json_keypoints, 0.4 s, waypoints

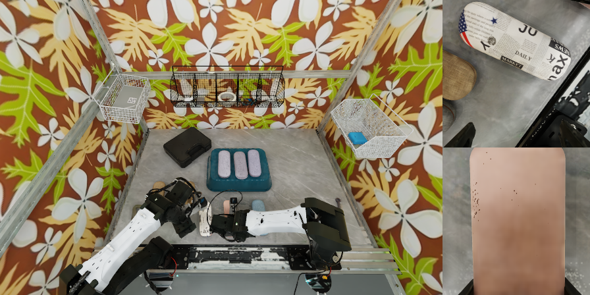R 128 21 25, 37 6 -93, 5 -100 -4, 67. L 121 209 101, 12 -20 -97, -86 -52 0, 79. Camera -117 63 864, 64 1 -77, 0 -100 -1
{"right": {"points": [84.0, 13.8, 136.3, 125.7, 64.2, 26.7, 130.3, -22.4, 23.0]}, "left": {"points": [107.6, 231.9, 217.9, 79.2, 182.9, 101.2, 163.7, 234.2, 100.9]}}

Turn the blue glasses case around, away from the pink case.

{"right": {"points": [83.1, 10.1, 129.8, 128.4, 47.1, 19.1, 132.3, -24.0, 19.8]}, "left": {"points": [101.3, 235.8, 218.4, 91.7, 174.7, 104.2, 161.6, 245.1, 103.8]}}
